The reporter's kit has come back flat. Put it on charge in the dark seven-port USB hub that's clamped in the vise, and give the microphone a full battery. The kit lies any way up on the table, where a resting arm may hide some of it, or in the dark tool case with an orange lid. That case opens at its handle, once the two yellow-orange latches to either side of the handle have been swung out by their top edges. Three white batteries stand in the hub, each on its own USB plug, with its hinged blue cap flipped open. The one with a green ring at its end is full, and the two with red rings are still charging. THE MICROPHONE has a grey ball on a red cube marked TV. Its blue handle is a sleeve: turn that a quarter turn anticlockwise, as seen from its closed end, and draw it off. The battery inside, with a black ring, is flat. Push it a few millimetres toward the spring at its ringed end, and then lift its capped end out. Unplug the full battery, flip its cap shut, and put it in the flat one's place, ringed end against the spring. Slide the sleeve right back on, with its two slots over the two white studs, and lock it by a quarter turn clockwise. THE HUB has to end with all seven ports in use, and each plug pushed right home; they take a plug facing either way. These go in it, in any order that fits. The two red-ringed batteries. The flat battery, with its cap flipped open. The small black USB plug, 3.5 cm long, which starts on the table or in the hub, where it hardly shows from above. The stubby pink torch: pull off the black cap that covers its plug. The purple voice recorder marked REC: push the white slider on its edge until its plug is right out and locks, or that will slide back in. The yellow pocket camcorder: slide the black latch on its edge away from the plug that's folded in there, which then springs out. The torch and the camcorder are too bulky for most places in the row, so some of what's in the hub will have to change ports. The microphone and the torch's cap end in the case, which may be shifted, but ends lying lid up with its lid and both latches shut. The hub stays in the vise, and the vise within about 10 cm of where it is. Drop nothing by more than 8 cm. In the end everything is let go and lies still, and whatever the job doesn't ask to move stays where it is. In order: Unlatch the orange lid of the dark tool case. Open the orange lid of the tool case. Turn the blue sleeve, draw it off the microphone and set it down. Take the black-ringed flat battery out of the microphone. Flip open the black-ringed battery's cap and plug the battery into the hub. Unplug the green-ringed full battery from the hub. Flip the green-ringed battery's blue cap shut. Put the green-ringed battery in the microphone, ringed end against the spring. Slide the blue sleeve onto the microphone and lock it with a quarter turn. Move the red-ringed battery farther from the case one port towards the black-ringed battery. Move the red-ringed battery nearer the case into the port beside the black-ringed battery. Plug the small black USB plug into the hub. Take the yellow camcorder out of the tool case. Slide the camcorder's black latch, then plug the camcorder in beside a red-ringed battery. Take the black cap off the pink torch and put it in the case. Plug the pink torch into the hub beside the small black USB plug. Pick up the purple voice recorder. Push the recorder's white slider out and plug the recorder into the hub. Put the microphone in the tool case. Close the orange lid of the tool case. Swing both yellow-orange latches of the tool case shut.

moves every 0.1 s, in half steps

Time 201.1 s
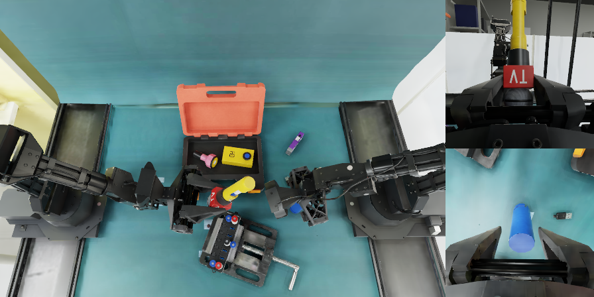C565 R553699300500600503476497597055 L500647290595471492491497400040

hold
R500500500500500500460
R500500500500500500460
R500500500500500500460
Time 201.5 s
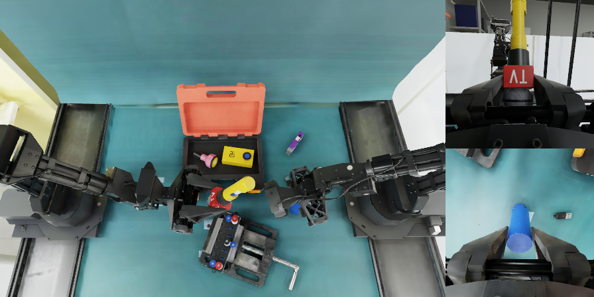C565 R553699300500600503476497597032 L500647290595471492491497400040

R500500500500500500468
R500500500500500500468
R499500502499500502468
hold
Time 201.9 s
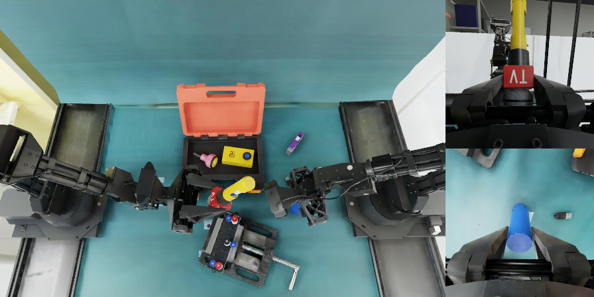C565 R553699300499600503476497597032 L500647290595471492491497400040

hold
hold
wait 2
R500470500
R500440500
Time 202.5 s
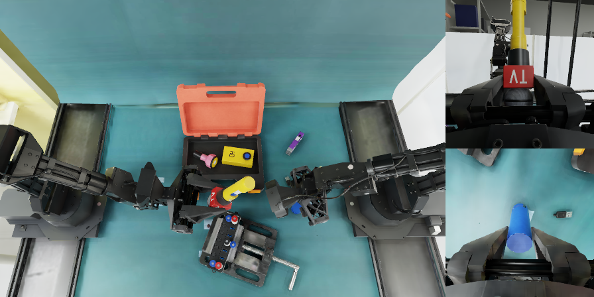C565 R554697300501600503476498597032 L500647290595471492491497400040

R494438500
R483430500500496506490
R477420497499492508490
R475420497498492510490
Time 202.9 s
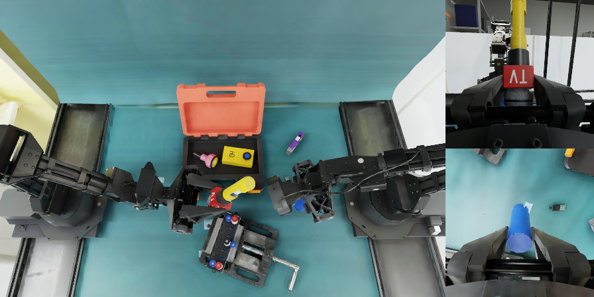C565 R553687300500600502473498596032 L500647290595471492491497400040

R472418495497488512490
R468414494497484514490
R465408495496482516490
R474430496497488514490
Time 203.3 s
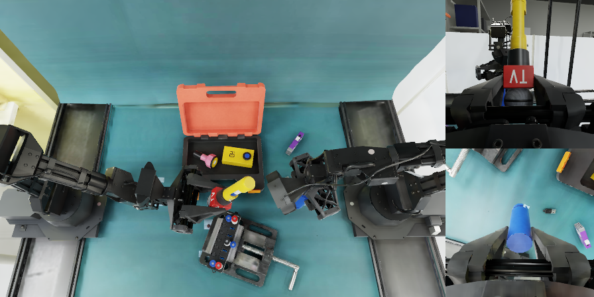C565 R549675299495600501464498593032 L500647290595471492491497400040

R476430495497488514490
R476418495496484516490
R473404493496480520490
R481428494498486516490
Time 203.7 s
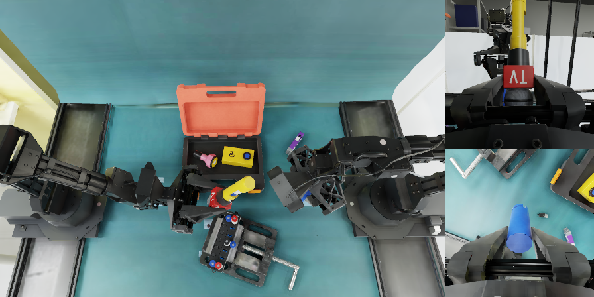C565 R546664298489599498455497589032 L500647290595471492491497400040

R483428495498486516490 L488502497492508499490
R483418493497480518490 L478502495483516495490
R481404493498478521490 L468504498480518496490
R484400491497476523490 L480510496480520496490
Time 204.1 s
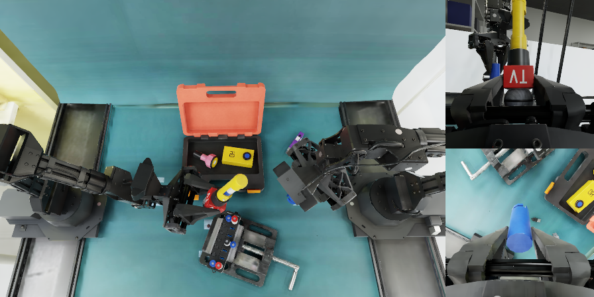C565 R544652298481598495445494583032 L497647289594467486481487403040

R489398491499472523490 L494514493479522498490
R490410492500476522490 L501516492481520499490
R496410490500474522490 L513516490481522499490
R496404488501472524490 L525516486477526499490
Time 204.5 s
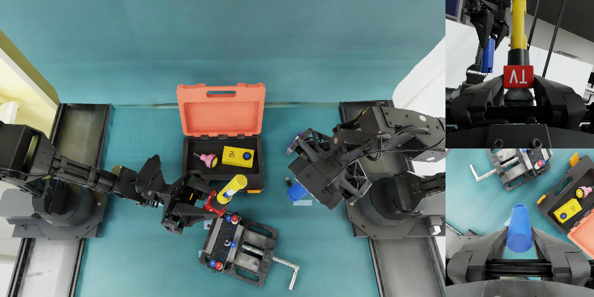C565 R543639297473596492432487573032 L498650286591465478467473409040

R500422489501478520490 L523512492484520498490
R503422488502476522490 L532514489484522498490
R504416484503470525490 L545520486478528500490
R507412481504466527490 L559528481476530501490
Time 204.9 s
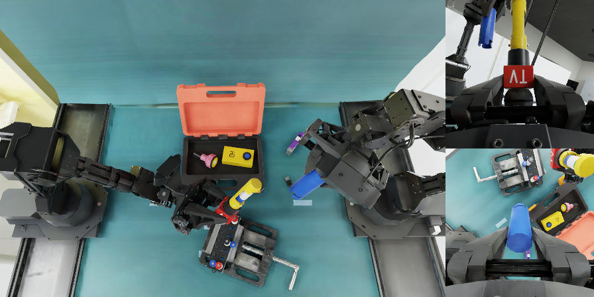C565 R544628295464593489423477559032 L504654283587462468454461420040

R510422480503468525490 L564528481478530500490
R507440481503476520490 L552520484486522498490
R506454485501482518490 L543512489493516497490
R506464485501484513490 L540508492494512498490
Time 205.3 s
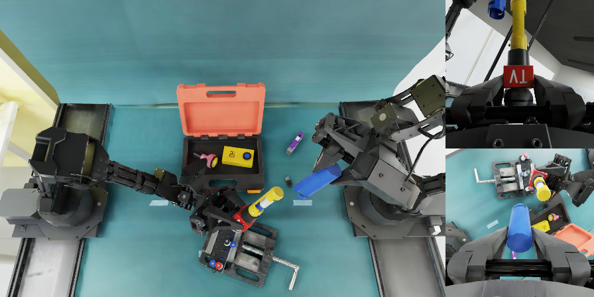C565 R545620294457589485418468547032 L513658280582459460443453432040

R504470484500486511490 L535504493496510499490
R504472484500488511490 L532504496496508499490
R503476486500490511490 L525500497497506497490
R506476485499492508490 L520500497499506497490
